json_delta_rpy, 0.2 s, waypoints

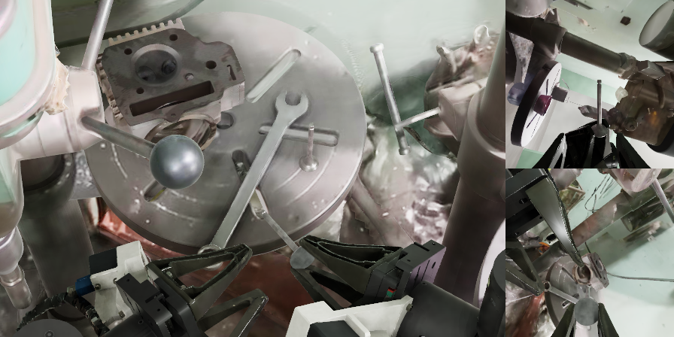R 257 -136 631, 59 79 -13, 55 -28 79, 22. L 250 -84 612, 61 -79 -2, 32 23 92, 49. Camera -115 -89 1386, 52 0 -86, -2 -100 -1

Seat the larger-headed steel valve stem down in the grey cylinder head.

{"right": {"position": {"x": 71.0, "y": 8.2, "z": 19.9}, "rotation": {"roll": 1.0, "pitch": 18.4, "yaw": -12.4}, "grip": 0.00}, "left": {"position": {"x": -1.6, "y": 1.6, "z": -0.7}, "rotation": {"roll": -0.2, "pitch": 0.6, "yaw": -0.2}, "grip": 0.54}}
